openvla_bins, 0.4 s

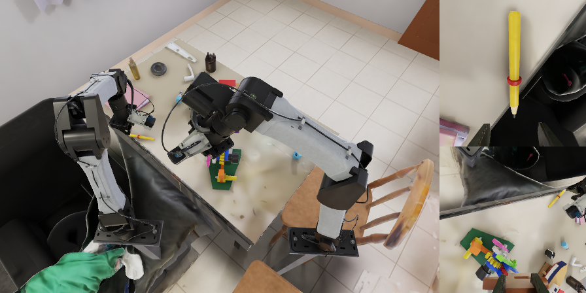R -53 -3 653, -43 31 85, -57 -82 2, 23. L -346 -69 983, -5 52 85, -19 83 -52, 43. Camera 857, -1 -53 -85

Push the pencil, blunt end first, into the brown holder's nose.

127 128 128 128 128 128 0 129 129 128 127 128 129 121
